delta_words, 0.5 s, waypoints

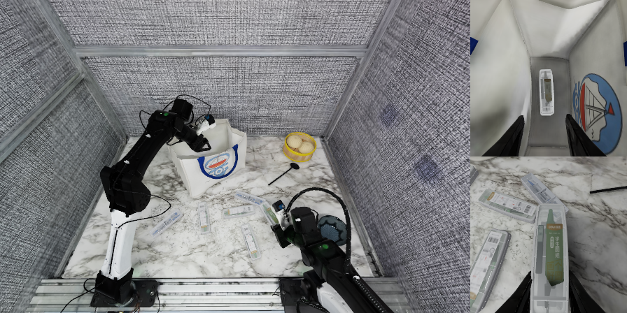R 161 735 268, -32 75 58, 87 -1 49, 41. L -132 606 571, 47 82 32, 59 -3 -80, 52. Camera 795, 0 77 64, 100 0 0

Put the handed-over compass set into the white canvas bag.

R left 93 up 106 away 53 tipaway 12 ccw 34 tipright 2 close 41 L left 27 up 100 near 53 tipaway 12 cw 5 tipright 16 open 1
